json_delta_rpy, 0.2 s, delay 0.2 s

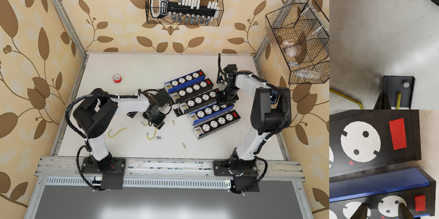R 331 -278 59, 8 2 -100, 23 -97 0, 40. L 238 71 21, 14 -9 -99, -57 -82 0, 2. Camera -184 17 884, 50 1 -87, 2 -100 0

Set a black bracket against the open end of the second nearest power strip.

{"right": {"position": {"x": 0.0, "y": -0.4, "z": 0.0}}, "left": {"position": {"x": 0.0, "y": 0.1, "z": 15.9}, "rotation": {"roll": 0.2, "pitch": 0.2, "yaw": 0.0}, "grip": 0.00}}
